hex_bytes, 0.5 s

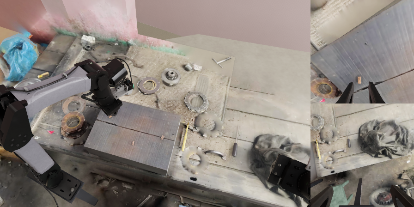R 338 538 126, 21 88 43, 89 2 -46, 92. L -168 733 416, 6 100 4, 70 -2 -71, 25. Camera 861, 0 85 52, 100 0 0

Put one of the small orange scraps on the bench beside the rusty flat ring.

80080080080080080000080D7FF7FD8038117EEBB8
